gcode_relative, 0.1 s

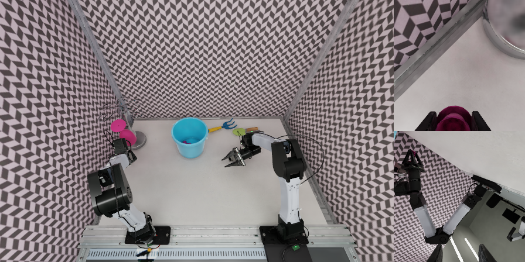R 309 -67 126, -33 91 -23, -77 -41 -49, 36. L 358 493 72, 42 39 -82, 69 -72 1, 34. Camera -102 65 887, 64 2 -77, 0 -100 -2

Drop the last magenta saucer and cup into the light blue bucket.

T1 G91 G1 X0.0 Y0.0 Z0.0 A0.0 B0.0 C0.0 S36.8
T2 G91 G1 X-1.0 Y-17.1 Z13.9 A0.1 B-0.1 C-0.5 S27.6
